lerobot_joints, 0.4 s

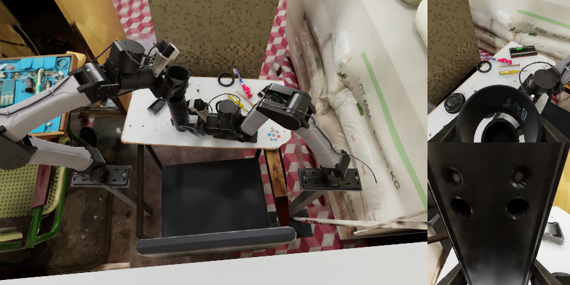R joints 62 136 62 69 -21 -2, 213 119 55, 13 99 -8, 99 -14 -1, 64. L joints -53 67 66 -31 2 0, 227 116 274, 49 -67 -55, -80 -60 1, 73. Camera -289 -25 908, 43 3 -90, 2 -100 -2
{"right_j1.pos": 61.9, "right_j2.pos": 136.2, "right_j3.pos": 62.5, "right_j4.pos": 69.4, "right_j5.pos": -20.7, "right_j6.pos": -1.8, "right_grip.pos": 70, "left_j1.pos": -52.5, "left_j2.pos": 67.4, "left_j3.pos": 66.1, "left_j4.pos": -31.4, "left_j5.pos": 1.7, "left_j6.pos": -0.2, "left_grip.pos": 79}

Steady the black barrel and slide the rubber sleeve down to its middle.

{"right_j1.pos": 61.9, "right_j2.pos": 136.2, "right_j3.pos": 62.5, "right_j4.pos": 69.4, "right_j5.pos": -20.7, "right_j6.pos": -1.8, "right_grip.pos": 25, "left_j1.pos": -52.7, "left_j2.pos": 66.0, "left_j3.pos": 62.5, "left_j4.pos": -28.6, "left_j5.pos": 0.4, "left_j6.pos": -0.5, "left_grip.pos": 36}
